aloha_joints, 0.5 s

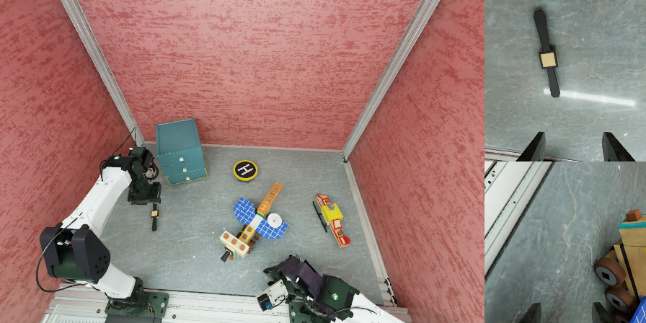R joints 60 26 19 -42 -4 -66, 90 -135 86, 27 59 -76, 71 41 57, 44. L joints 0 91 84 -77 0 -9, 302 306 171, 8 1 -100, 14 -99 1, 49. Camera -78 -48 896, 63 3 -77, 6 -100 1
[-0.001, 1.594, 1.464, -1.343, -0.005, -0.151, 0.52, 1.042, 0.455, 0.328, -0.725, -0.068, -1.147, 0.48]

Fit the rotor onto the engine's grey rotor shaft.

[0.121, 1.598, 1.231, -1.033, -0.008, -0.126, 0.53, 1.042, 0.455, 0.328, -0.725, -0.068, -1.147, 0.47]
